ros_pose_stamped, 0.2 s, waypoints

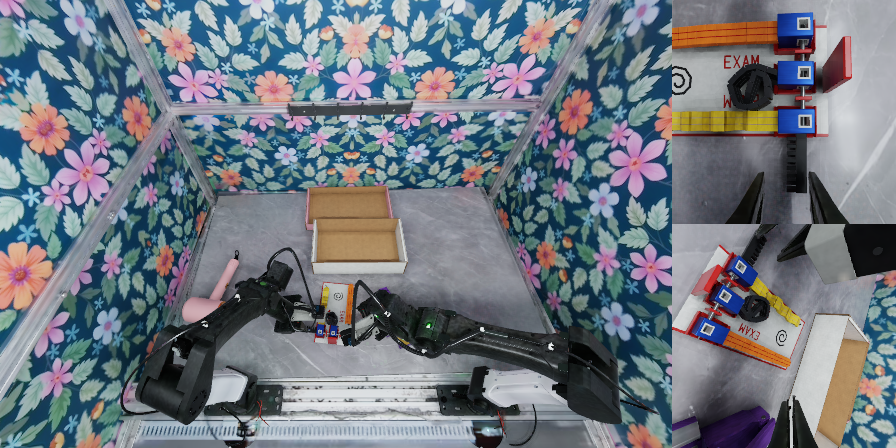R 196 -8 134, 51 50 -70, 63 33 70, 4. L 190 156 48, -4 -48 -88, -99 12 -2, 31. Camera -107 50 910, 61 1 -79, 0 -100 -2
right_pose: {position: {x: 0.1964, y: -0.0075, z: 0.1340}, orientation: {x: 0.443, y: 0.808, z: 0.372, w: 0.112}}
right_gripper: {position: 0.0036}
left_pose: {position: {x: 0.1903, y: 0.1556, z: 0.0475}, orientation: {x: 0.641, y: -0.727, z: 0.172, w: 0.177}}
left_gripper: {position: 0.0311}

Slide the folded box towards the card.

right_pose: {position: {x: 0.2185, y: -0.0188, z: 0.1436}, orientation: {x: 0.513, y: 0.771, z: 0.369, w: 0.081}}
right_gripper: {position: 0.0124}
left_pose: {position: {x: 0.1840, y: 0.1610, z: 0.0618}, orientation: {x: 0.640, y: -0.726, z: 0.168, w: 0.188}}
left_gripper: {position: 0.0324}
